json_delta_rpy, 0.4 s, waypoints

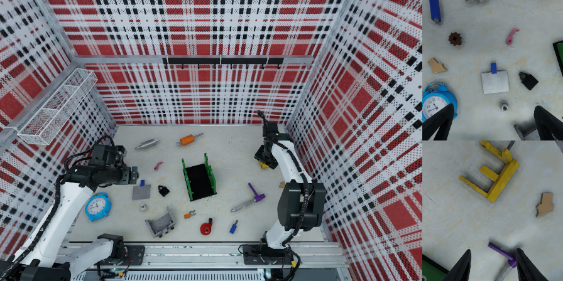R 356 -332 149, 26 -12 -96, -61 -79 -7, 52. L 257 284 203, 50 0 -87, 1 -100 0, 94. Camera -124 -71 879, 65 0 -76, 0 -100 0

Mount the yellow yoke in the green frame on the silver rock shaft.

{"right": {"position": {"x": 65.0, "y": -39.3, "z": -54.0}, "rotation": {"roll": 2.8, "pitch": 11.1, "yaw": -32.2}, "grip": 0.55}, "left": {"position": {"x": 0.0, "y": 0.1, "z": 0.0}, "rotation": {"roll": 0.0, "pitch": -0.1, "yaw": 0.0}}}
